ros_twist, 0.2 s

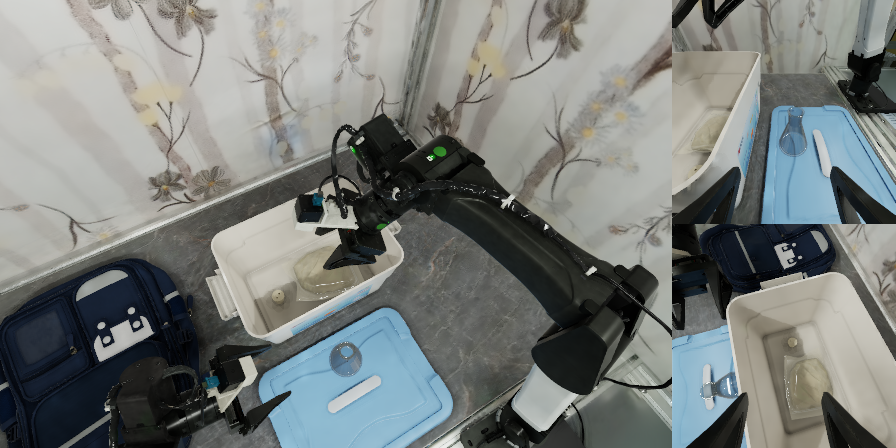R 385 -125 251, 17 66 -74, 96 -27 -3, 63. L 269 39 158, -2 -96 -27, -100 1 2, 78. Camera 145 -9 787, 44 -24 -87, -48 -88 0

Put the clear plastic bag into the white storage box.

right_twist: {linear: {x: 0.000, y: 0.000, z: 0.000}, angular: {x: 0.00, y: 0.00, z: 0.00}}
right_gripper: {position: 0.064}
left_twist: {linear: {x: 0.000, y: 0.000, z: 0.000}, angular: {x: 0.00, y: 0.00, z: 0.00}}
left_gripper: {position: 0.078}
